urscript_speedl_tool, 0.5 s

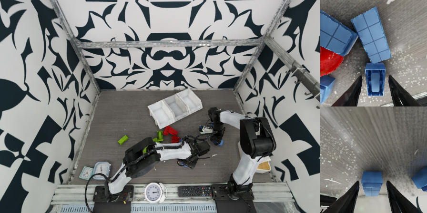R 360 864 390, 23 96 -13, 49 0 87, 56. L 147 864 258, 5 99 10, 86 1 -51, 57. Camera 884, 0 79 61, 100 1 0

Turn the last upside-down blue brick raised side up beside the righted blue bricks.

speedl(in_tool([-0.002, -0.007, -0.049, 0.01, 0.06, -0.01]), a=5) # right
rq_move(98) # right
speedl(in_tool([0.004, 0.000, -0.001, -0.01, 0.01, -0.02]), a=5) # left
rq_move(196) # left
